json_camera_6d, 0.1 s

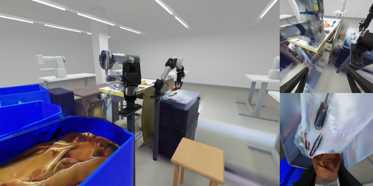R 484 -61 1586, -7 99 14, 97 10 -24, 47. L -66 -113 1136, 13 13 98, 99 4 -13, 91. Camera 369, 0 -97 -26
{"right": {"position": [0.484, -0.061, 1.586], "rotation": [0.250, -0.120, 0.961, 0.966, 0.102, -0.238], "gripper": 0.047}, "left": {"position": [-0.066, -0.113, 1.136], "rotation": [0.053, -0.991, 0.123, 0.990, 0.037, -0.133], "gripper": 0.091}}

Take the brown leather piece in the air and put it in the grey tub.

{"right": {"position": [0.509, -0.018, 1.599], "rotation": [0.248, -0.097, 0.964, 0.964, 0.122, -0.235], "gripper": 0.001}, "left": {"position": [-0.066, -0.113, 1.136], "rotation": [0.053, -0.991, 0.123, 0.990, 0.037, -0.133], "gripper": 0.092}}
